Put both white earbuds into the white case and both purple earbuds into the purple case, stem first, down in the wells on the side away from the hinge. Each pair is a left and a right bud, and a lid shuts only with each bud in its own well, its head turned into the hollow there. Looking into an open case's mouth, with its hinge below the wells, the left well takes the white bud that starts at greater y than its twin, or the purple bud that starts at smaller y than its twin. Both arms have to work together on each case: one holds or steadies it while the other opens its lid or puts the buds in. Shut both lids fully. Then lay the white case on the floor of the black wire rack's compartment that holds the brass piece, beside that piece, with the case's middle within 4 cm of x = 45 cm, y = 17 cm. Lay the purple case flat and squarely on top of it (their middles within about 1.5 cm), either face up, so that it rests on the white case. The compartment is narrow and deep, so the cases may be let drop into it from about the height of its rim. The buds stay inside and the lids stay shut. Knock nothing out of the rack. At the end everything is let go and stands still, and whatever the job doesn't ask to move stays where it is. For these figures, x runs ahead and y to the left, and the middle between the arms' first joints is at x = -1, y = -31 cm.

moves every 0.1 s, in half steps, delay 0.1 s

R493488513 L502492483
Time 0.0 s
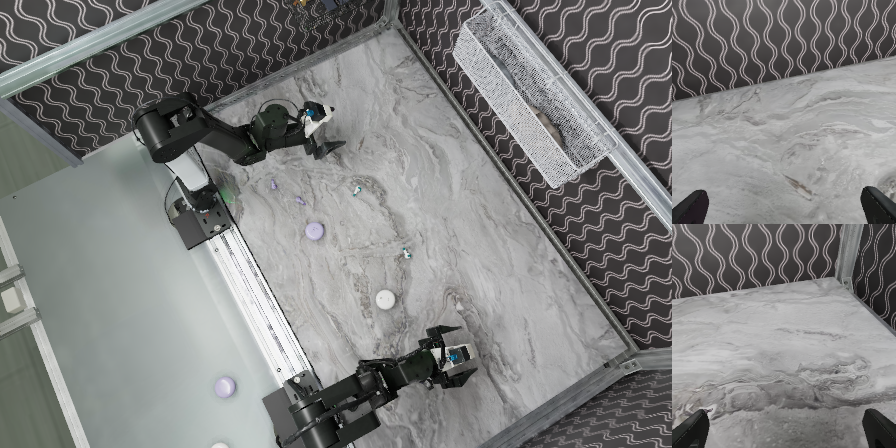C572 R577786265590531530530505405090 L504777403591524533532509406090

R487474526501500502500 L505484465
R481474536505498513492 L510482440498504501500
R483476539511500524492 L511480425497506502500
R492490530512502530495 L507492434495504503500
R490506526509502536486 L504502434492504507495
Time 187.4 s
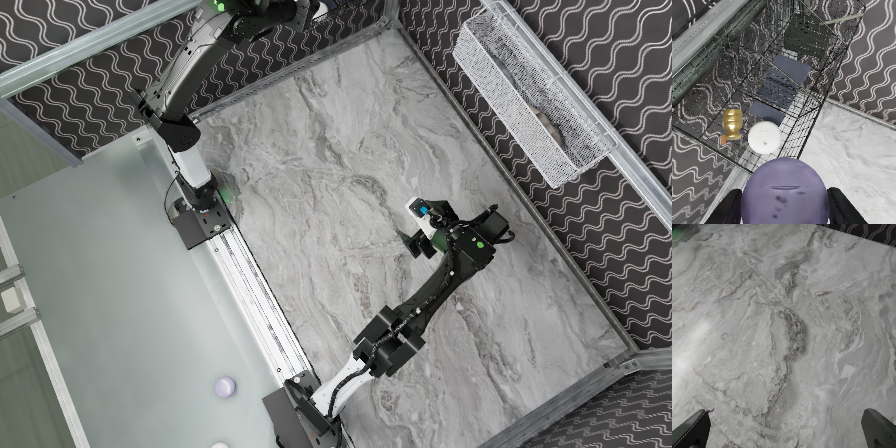C572 R546768341450558564572487569089 L487705437541559569586501448049

L497466511510504494490
L498464505510504494490
L500466500510504494490
L501464497510504494490
L500464496510502494490
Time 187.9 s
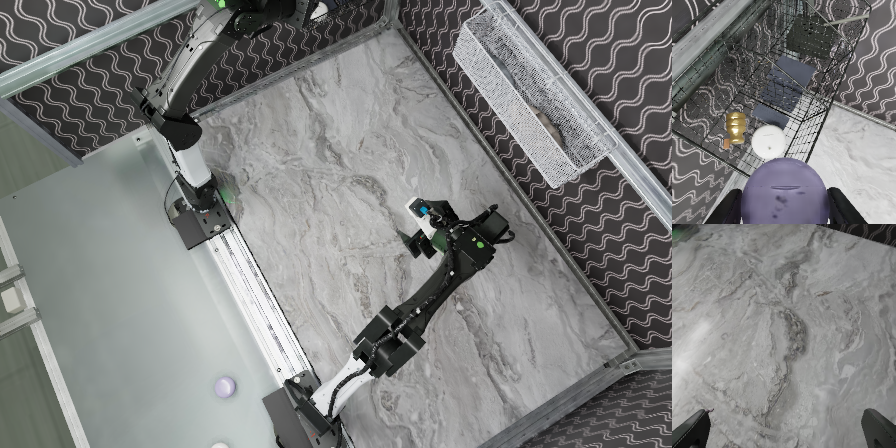C572 R546768341450558564572487569089 L487705439542559569585501448049

L498464497510502494490
L498468497509502495490
L498476497507502496490
L498484497
L498492497
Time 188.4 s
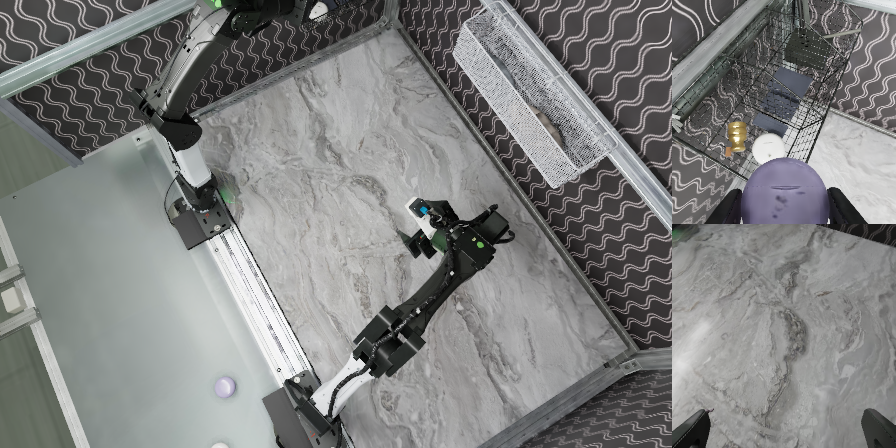C572 R546768341450558564572487569089 L488701439544555571585501447049

L498494497
L496494497
L496494497
L496494497
L496494497
L498494497
L498496497
L498496497
hold
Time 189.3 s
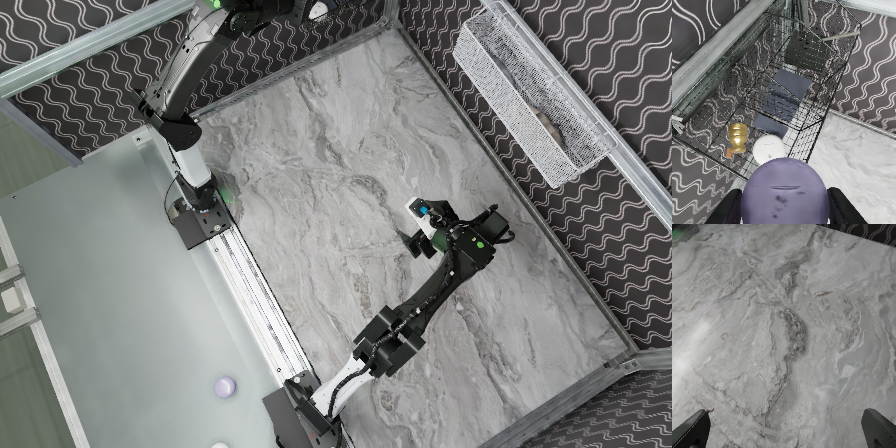C572 R546768341450558564572487569089 L487701439544555571585501447049

hold
hold
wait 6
L506506522
L510508543
L516514565498492501490
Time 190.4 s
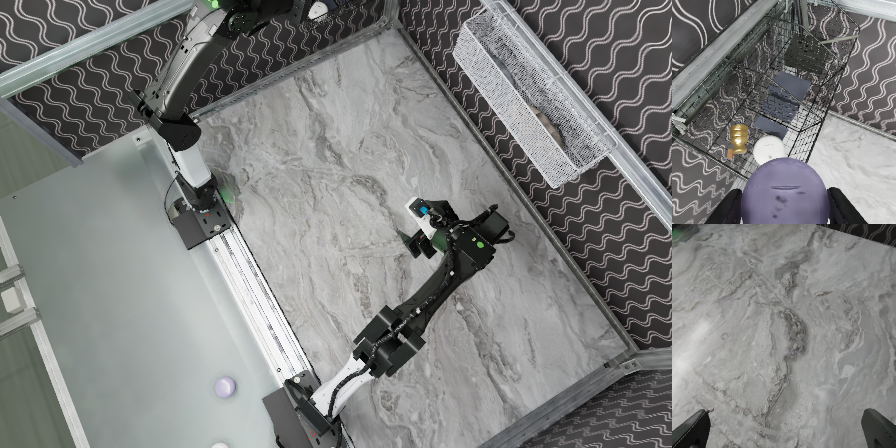C572 R546768341450558564572487569089 L487698440545553572585500447049

L522530577497486504490
L527538568496486505490
L519540558496488505490
L510528550498488501490
L505522545500488500490
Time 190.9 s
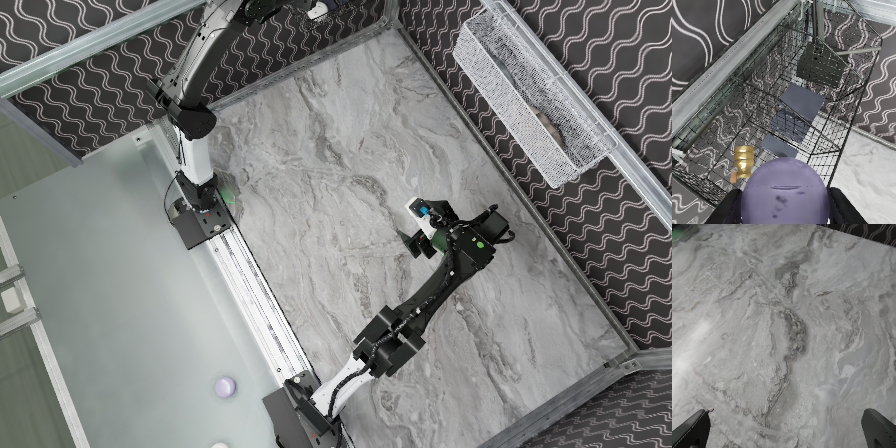C572 R546768341450558564572487569089 L490703450539555574588501452049

L506518543502490499490
L509522541500492500490
L508522535500492500490
L507526533498494501490
L508528530
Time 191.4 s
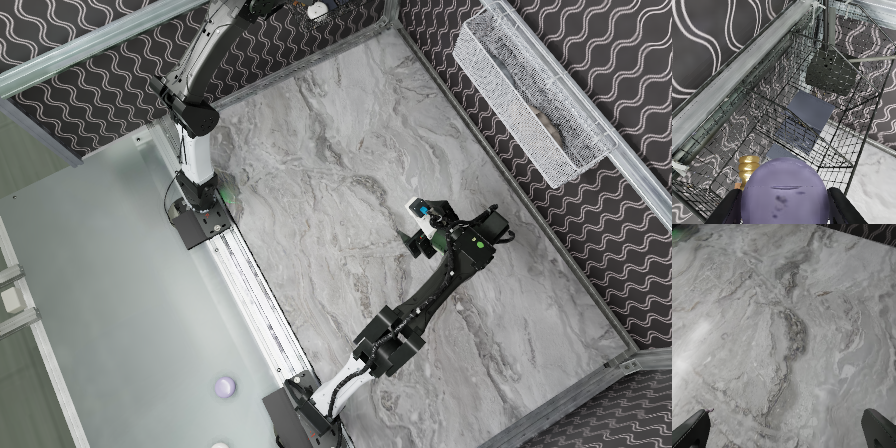C572 R546768341450558564572487569089 L491703453538553576589501455049

L507534533
L509540532495496503490
L508542527495496503490
L509540525493498504490
L507538521493498504490
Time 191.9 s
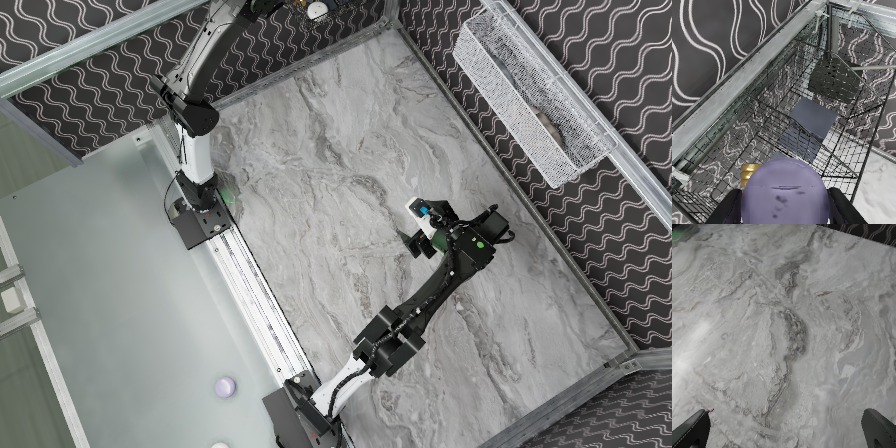C572 R546768341450558564572487569089 L491703456538551577590501455049

L506532519495498503490
L507532517495498503490
L507532517495498503490
L506530515495498503490
L504522511
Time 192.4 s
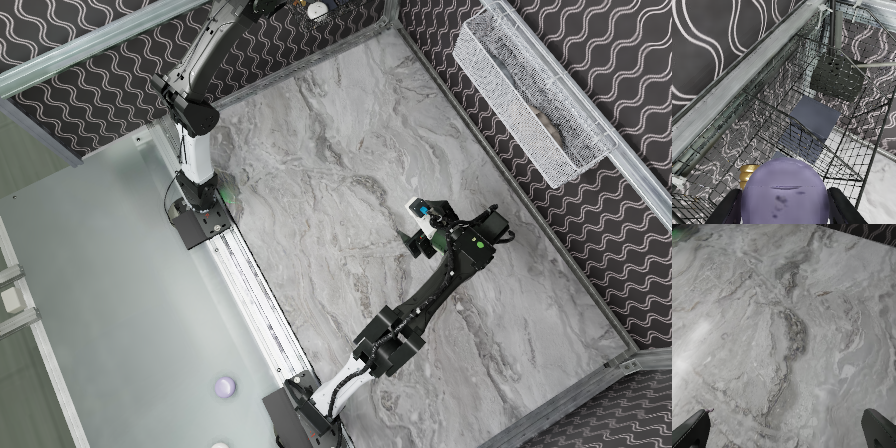C572 R546768341450558564572487569089 L491706457537553577590501456049

L503514505
L501504502
hold
L499496498
hold
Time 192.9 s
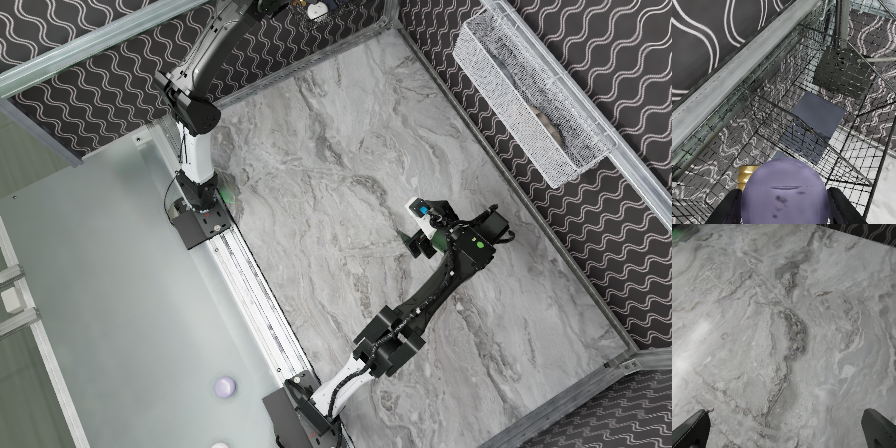C572 R546768341450558564572487569089 L492708458536554576590501457049

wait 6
L499498498500500500514
L499496498500500500514
L499496498500500500513
L499496498
hold
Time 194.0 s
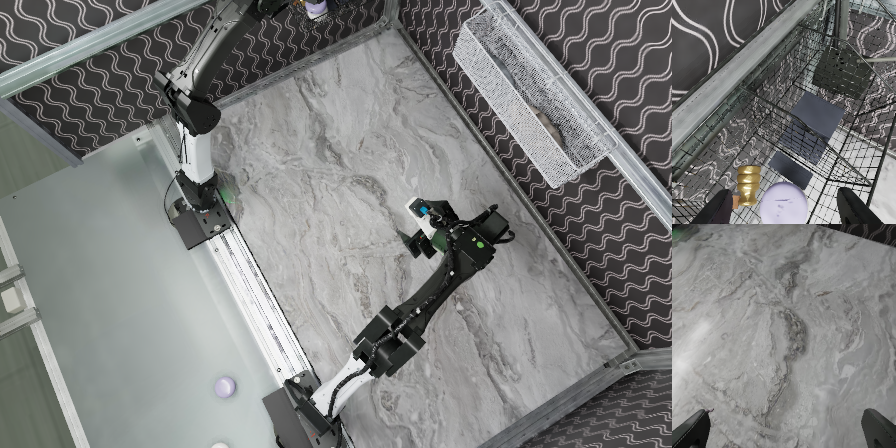C572 R546768341450558564572487569089 L492708458536554576590501457062

hold
hold
hold
hold
L499506498
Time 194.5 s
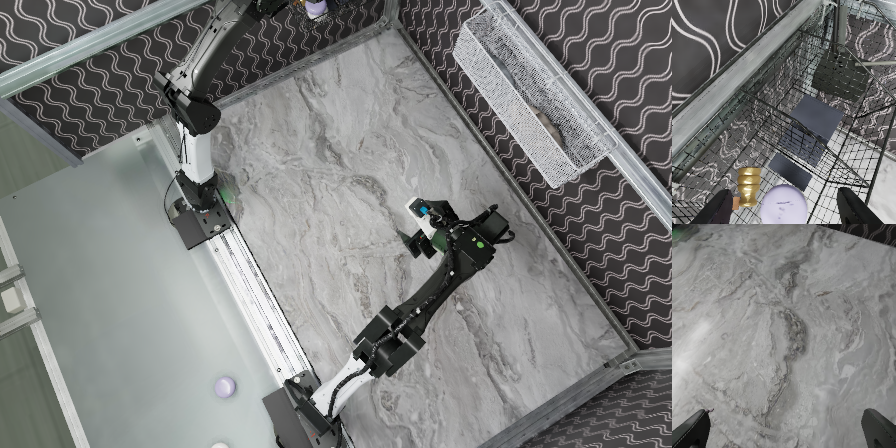C572 R546768341450558564572487569089 L492706458537553577590501456062

L499506498
L500506500
L500506500
L500504500
hold
hold
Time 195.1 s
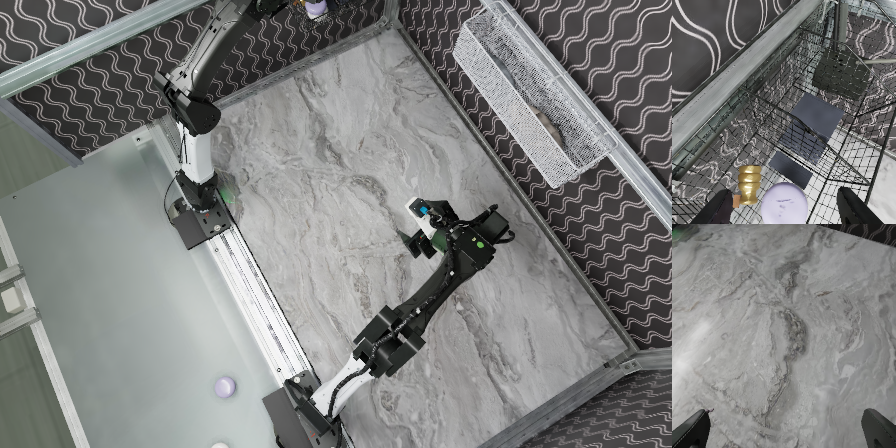C572 R546768341450558564572487569089 L492707458536553576590501457062

hold
L500492488
L498480476
L496470447498506501500
L493468426499510503500
L491480427497510504500
L483478416499514503509
